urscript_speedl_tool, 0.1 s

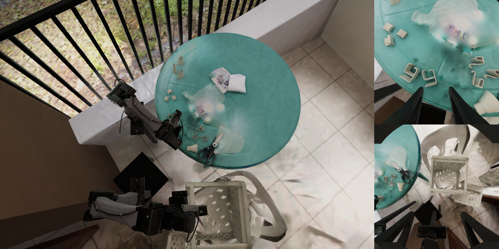R 3 866 -102, 44 90 6, 10 2 -99, 92. L -63 1100 309, 30 82 48, 87 -3 -49, 50. Camera 1180, 0 96 28, 100 0 0

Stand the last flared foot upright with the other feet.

speedl(in_tool([0.000, 0.000, 0.000, 0.00, 0.00, 0.00]), a=5) # right
rq_move(0) # right
speedl(in_tool([-0.035, 0.075, -0.025, -0.45, 0.20, 0.49]), a=5) # left
rq_move(117) # left
